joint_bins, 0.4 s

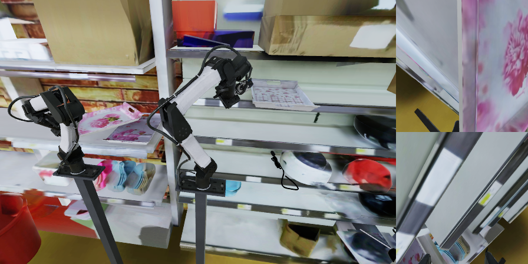R joints -47 60 90 -87 -29 19, 191 -389 537, 69 -1 -72, -60 -56 -57, 43. L joints 70 62 43 -67 44 12, 165 421 331, 67 -19 -72, 57 -49 66, 3. Camera -628 -389 855, 85 14 -50, 16 -99 0

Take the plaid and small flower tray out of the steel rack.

96 145 158 128 125 148 118 94 85 103 190 95 15 0
